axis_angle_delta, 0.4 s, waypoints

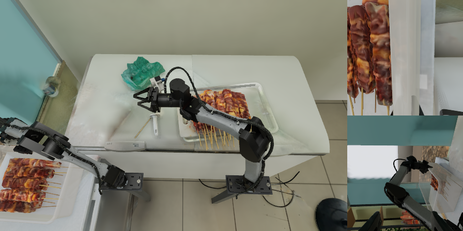R 274 201 314, 5 100 -8, 4 -8 -100, 59. L 127 784 39, -23 30 -93, 97 -4 -25, 11. Camera -151 34 973, 47 3 -88, 3 -100 -2

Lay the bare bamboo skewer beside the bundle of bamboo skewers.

right position: 0.0 0.0 0.0; rotation: -0.59 0.67 -0.45 0.1
left position: 0.9 -1.9 -1.5; rotation: -0.49 0.63 0.61 5.2; gripper: 7.5
